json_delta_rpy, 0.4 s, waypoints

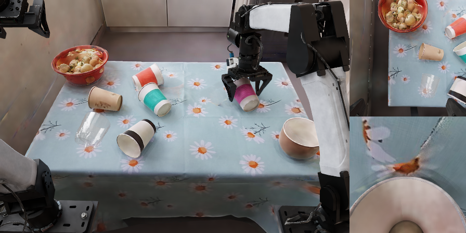R 404 -192 31, -18 -6 -98, 31 -95 0, 95. L 273 356 307, 47 1 -88, 2 -100 0, 95. Camera -223 9 548, 71 3 -70, 3 -100 -1

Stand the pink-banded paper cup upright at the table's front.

{"right": {"position": {"x": -0.1, "y": 1.0, "z": -0.3}, "rotation": {"roll": 0.0, "pitch": 0.0, "yaw": -0.5}, "grip": 0.79}}
